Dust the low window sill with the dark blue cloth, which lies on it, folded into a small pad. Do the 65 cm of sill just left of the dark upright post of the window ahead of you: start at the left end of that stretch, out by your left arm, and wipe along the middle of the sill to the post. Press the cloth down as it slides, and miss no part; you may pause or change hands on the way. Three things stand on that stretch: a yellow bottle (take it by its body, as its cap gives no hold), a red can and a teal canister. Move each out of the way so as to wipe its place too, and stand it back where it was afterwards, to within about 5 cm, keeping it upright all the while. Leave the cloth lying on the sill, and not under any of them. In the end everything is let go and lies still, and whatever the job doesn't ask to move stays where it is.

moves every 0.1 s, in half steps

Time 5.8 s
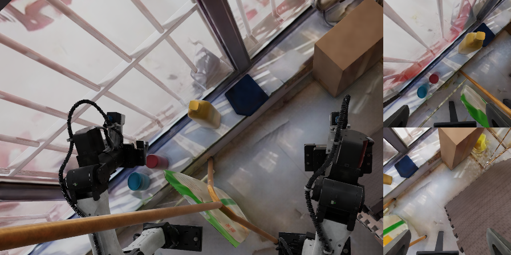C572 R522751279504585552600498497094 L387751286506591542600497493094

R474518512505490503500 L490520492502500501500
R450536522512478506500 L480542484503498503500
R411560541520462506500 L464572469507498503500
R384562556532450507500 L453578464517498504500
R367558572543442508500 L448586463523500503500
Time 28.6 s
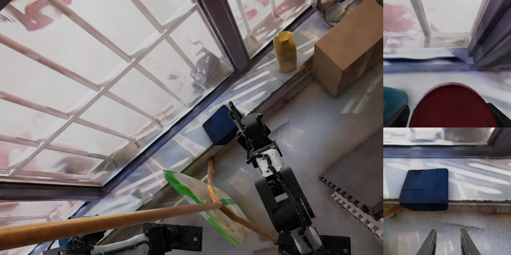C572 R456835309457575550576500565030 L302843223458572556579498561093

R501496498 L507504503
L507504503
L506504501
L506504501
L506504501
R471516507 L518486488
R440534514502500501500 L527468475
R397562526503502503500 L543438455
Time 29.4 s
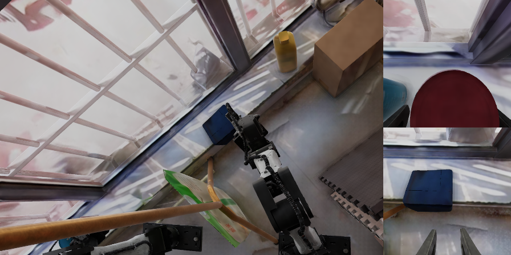C572 R451836308456575548574500567030 L304843220460573555577495563093

R366586542505506505500 L553408446499506502500
R373596552507512504500 L580430448492522500500
R387590561510516506500 L610468460488536493500
R434580559512518506500 L631516506484554485500
R467574551510516506500 L635538540478568485500
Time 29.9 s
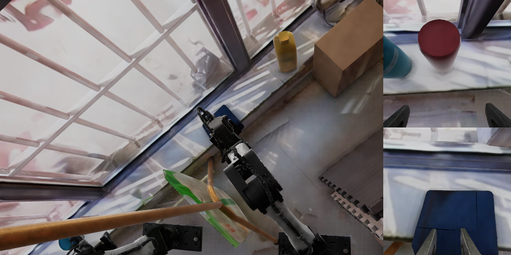C572 R428853313454575548573501569030 L319837209467578553583497556093

R500578525504514499500 L628538581474576487500
R512582506497512495500 L622534607475582489500
R522584491491510490500 L604522619476580495500
R537594473484510485500 L587512617476576502500
R527584485487510487500 L574506614477570507496
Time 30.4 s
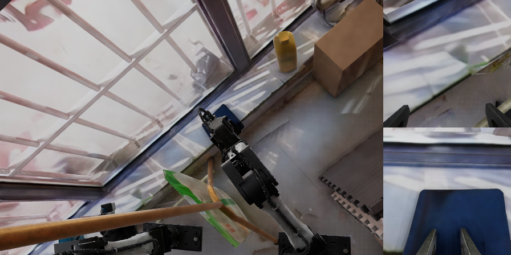C572 R427859314454574548574501568030 L342844233502586550599493508093

R518574496491510490500 L561506613480566511500
R508574506491510488500 L551504611482556512500
R504576509489510488500 L546504608484550512500
R503578512487510487500 L533502589486538511500
R503582505484510485500 L523498571490528511500
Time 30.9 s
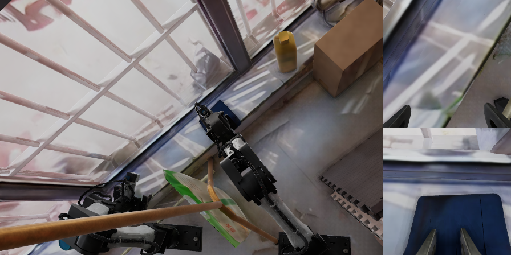C572 R423858321453572551574501567030 L355846255519591537594494466090

R513582493484508483500 L501496541494512510500
R522582480484508483500 L487494524498504509500
R528582471482508484500 L480494513500500508500
R528582471484508483500 L482494510500500508500
R528582471484508483500 L484492510501502506500
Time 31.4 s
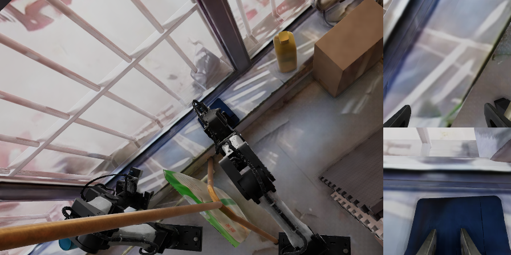C572 R421859323453572551575501567030 L356847257519592534593494464090

R528582471484508483500 L486492509501502506500
R528582471482508486500 L486492511501502506500
R528582471482508486500 L488494509501502506500
R528582471482508486500 L488494509501502506500
R528582471484508485500 L488494509501502506500
R528582471484508485500 L488494509501502506500
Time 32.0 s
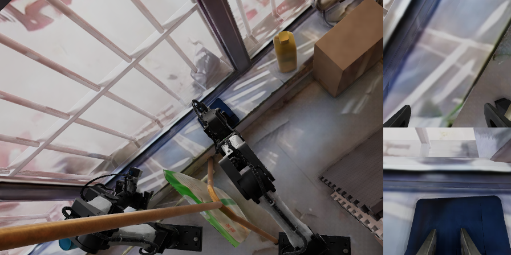C572 R421859323454572552575501566030 L356847258518592534593495464090

R530580468484506485500 L488494509501502506500
R530578468484506485500 L490494509501502506500
R529578466482506486500 L492494508
R529578466482506486500 L495494505
R530580468484506485500 L495494505
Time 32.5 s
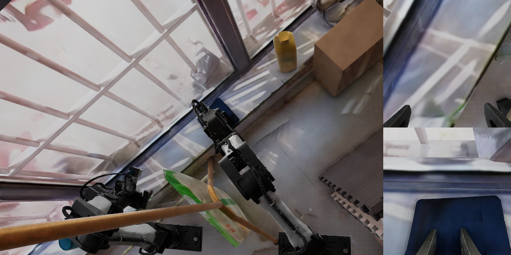C572 R421859323454572552575501566030 L355846258517592534593496464090

R530578468484504485500 L495494505
R530578468484504485500 L495494505
R529578466484504485500 L495494503
R529578466484504485500 L495494503
R529578466484504485500 L495494503
R529578466484504485500 L495494503
R529578466484504485500 L495494503
R529580466484504485500 L495496503
R529580466484504483500 L497496503
R529580466484504485500
R529578466484504485500
R529578466484504485500
R529580466484504485500
R522554478487504489506 L524502523497506503500
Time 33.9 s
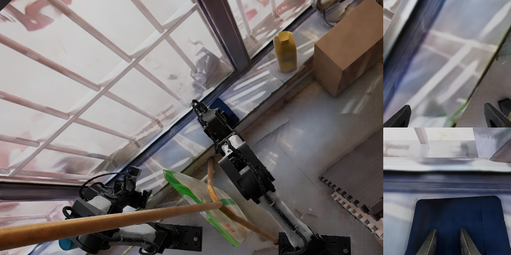C572 R421859323454572552575501566031 L355846259517593534593497463090

R514528489492504492506 L552506545495510503500
R507492496497504495508 L587510574491516504500
R503454503500504498505 L607516582488514503500
R509416502 L617520586486512501500
R513384503 L611520587486508503500
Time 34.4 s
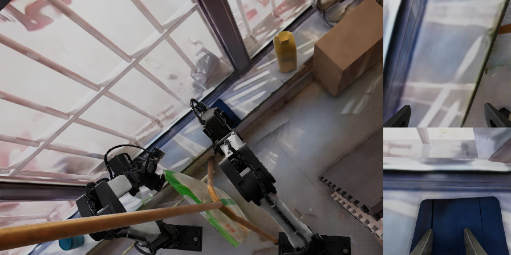C572 R422854322455574550575501566040 L375846276520595526582498443090

R563380489 L604522593486506503500
R609394474504504501500 L599522600489506505500
R654426456500502498500 L601520598489502505500
R667442459500498498500 L605520588488500503500
R638448466504494499500 L607518578488498501500
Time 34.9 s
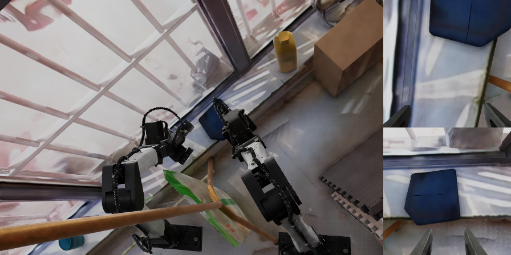C572 R448838313460577550579501562040 L400846301520595524574502432090

R606448469506490501500 L608520565486498501500
R550460484507488503500 L602520556484500502500
R514474491507488503500 L597520555484504502500
R493486497505490503500 L578522543484504502500
R493490497505492503500 L561524533484504504500
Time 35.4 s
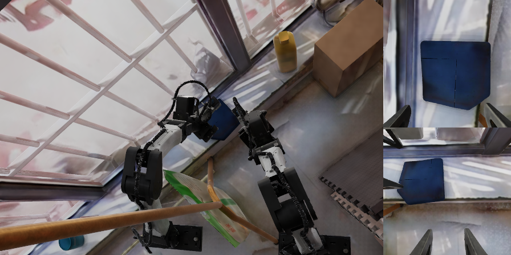C572 R459834311459576550578500563040 L423843320524594523568501427090

R494490499505494503500 L528532504484502504500
R494490499505494503500 L505536485483498506500
R494488501505496503500 L488540474483496506500
R495488503505496503500 L486538477487496505500
R495488503505496503500 L490536484489496505500
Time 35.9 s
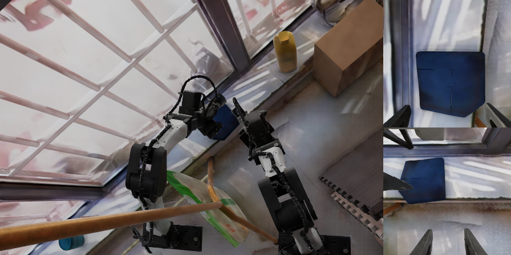C572 R459834310459577549577500564040 L426843320523595520567499426090

R495488503505496503500 L491536486491498504500
R495488503505496503500 L491536486491498504500
R495488503505496503500 L491536486491498504500
R495488503 L491536486491498504500
R497488503 L491536486491498504500
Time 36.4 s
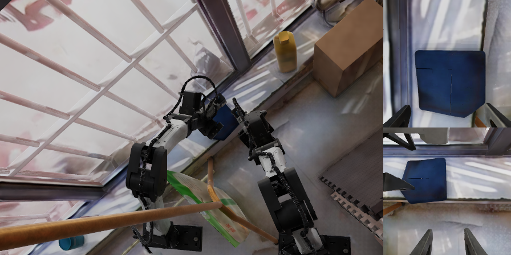C572 R458834310457576549576501565040 L426844320523596519567499426090

R497490505 L491530488493498504500
R497492505 L494516493
R499494504 L496504499
R499494506
R499494506
R499494506
R497494505
R497494505
R499496504
R499494506
R499494506
R497494507
R497494507
R497494507
R499494506
R499494506 L507524503498502500500
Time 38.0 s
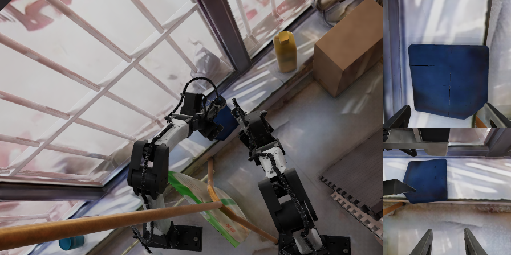C572 R458833310457576549575501566040 L425847319521596516568498427090

R499494506 L514546505500504500500
R497494505 L512560506
R497494505 L511554510
R497496505 L507540503502504500500
R499496506 L502536489497502503500
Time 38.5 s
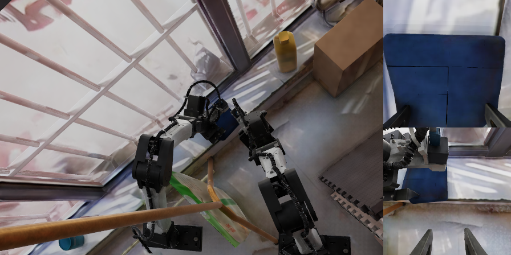C572 R458833310457576549575501566040 L425857317521597513568495427090

R499496506 L497544478491502504500
R499496504 L494552466487502507500
R497496505 L494550466487502507460
R497496505 L494548466487502507460
R499496504 L493550461485502506460
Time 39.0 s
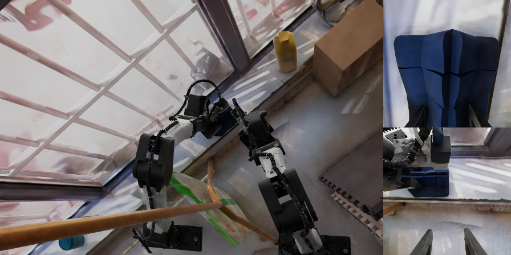C572 R458833310457576549575501566040 L425857319521597515568497427046

R499496506 L494548456485502506461
R499496504 L493548452483502506471
R497496505 L491548453483502506487
R497496505 L491548453483502506487
R499496506 L491548453483502506487
R499496506 L496536464487502505490
R499496506 L500526475490502502490
R497496505 L506506490498504500490
R497496505 L512488506503504497490
R497496505 L509466504
R499496506 L509446502
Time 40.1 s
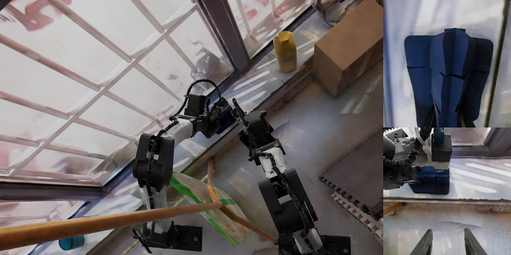C572 R458833310457576549575501566040 L425857319521597515568497427026

R499496504 L509448502
R499496504 L509450504
R499496504 L512456507506504499490
R499496504 L512458509506504499490
R499496504 L511458512506504499490
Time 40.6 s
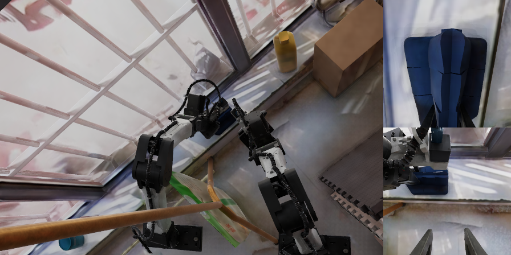C572 R458833310457576549575500566040 L425856318521597513568496427026

R499496504 L511458512508504498490
R499496504 L511458514508504498490
R499498504 L512458516508504498490
L512458516508504498490
L512458516508504498490
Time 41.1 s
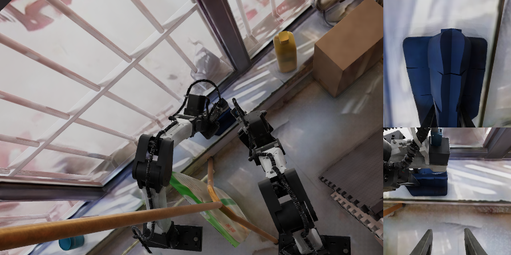C572 R458833310457575550575500566040 L425856317520597513568495427026

L512456516510504498490
L512458516510504498490
L512462516507502496490
L509472512506502499490
L508476508
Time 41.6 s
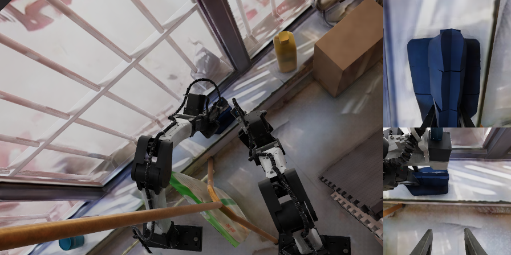C572 R458832311456575550575500566040 L426853318521597514568496426026

L509476510506502499490
L509476510506502499490
L507474511506502499490
L507476511506502499490
L509476510506502499490
L507474511506502499490
L507476511506502499490
L509476510506502499490
L507476511506502499490
L507476511506502499490
L482474492506496499490
L454474472506492499490
L414476440506484499490
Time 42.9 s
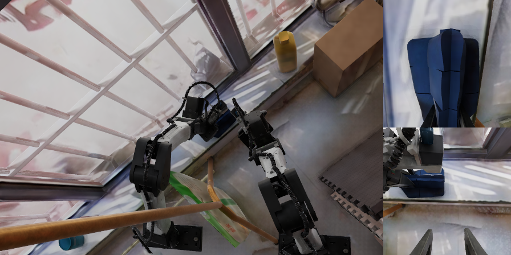C572 R458832311456575550575500566040 L423853313520597513569495427025

L385478428508478498490
L370480428510478498490
L373480433514486497490
L381480431516490496490
L386482426516494496490
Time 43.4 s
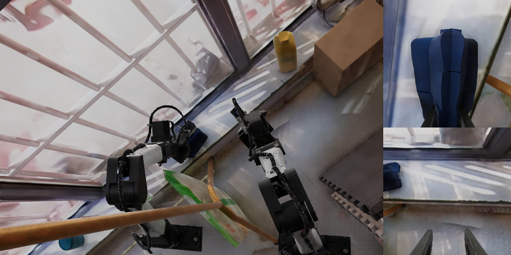C572 R458832311456575550575500566040 L396851294516598514581495442025

L393484418514492497490
L396486416514490497490
L397486413514492497490
L399488413514494497490
L402490414512498497490
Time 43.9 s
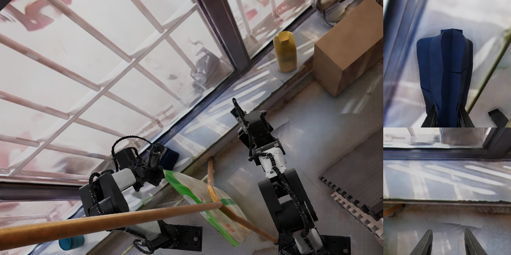C572 R458832311456575550575500566040 L370850274513597519590496457025

L406492413512502497490
L412492412510504498490
L420494406507504494490
L428494410507500494490
L427496418507496494490
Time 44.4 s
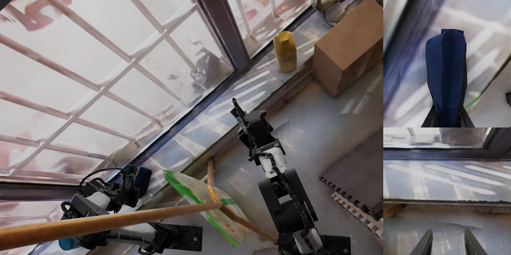C572 R458832311456575550575500566040 L347849255507597523595500468025

L440508428506494492490
L453522433506492488490
L487538460505498486490
L510550479503504487490
L535552482495506487490
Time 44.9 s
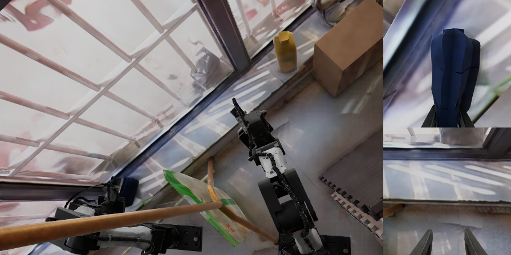C572 R458832311456575550575500566040 L334853247505596528597502474025

L551550474490504484490
L541534474489504488490
L545536471487504487490
L545534471489504486490
L545534471489504486490
L545534471489504486490
